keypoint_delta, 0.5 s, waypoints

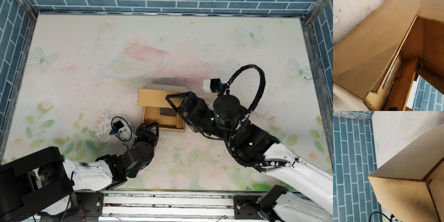R 30 646 265, -74 40 54, 41 91 -11, 81. L -34 783 249, 38 42 82, 19 -91 37, 0. Camera 839, 0 93 36, 100 0 0

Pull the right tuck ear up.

R500500500498495501502504499 L483477479507482506503510496
